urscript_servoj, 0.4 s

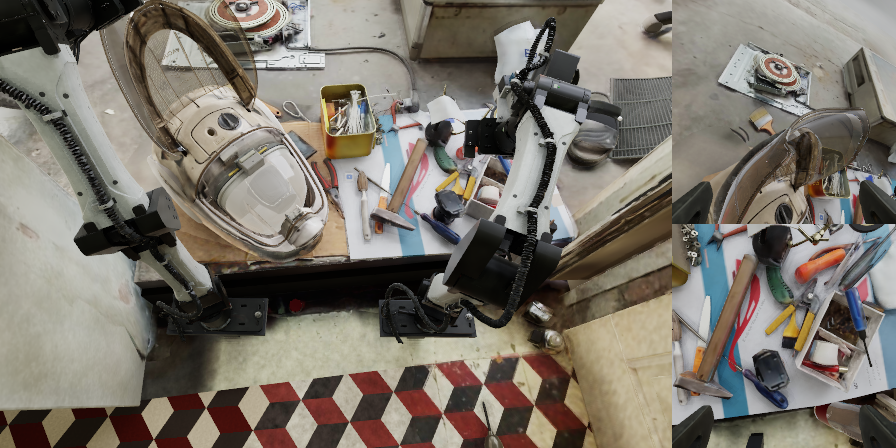R joints -24 78 85 -73 -9 -19, 280 -328 249, 42 -3 -91, -5 -100 1, 93. L joints 25 95 148 -84 24 -14, 336 311 497, 88 -4 -48, 19 -89 41, 94. Camera -196 -11 842, 46 -2 -89, 1 -100 2
servoj([-0.4261, 1.3560, 1.4779, -1.2812, -0.1488, -0.3394]) # right
rq_move(3) # right
servoj([0.4392, 1.6597, 2.5747, -1.4670, 0.4173, -0.2419]) # left
rq_move(1) # left

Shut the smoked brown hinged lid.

rq_move(0) # right
servoj([0.4214, 1.4944, 2.1232, -1.1863, 0.3930, -0.2505]) # left
rq_move(15) # left
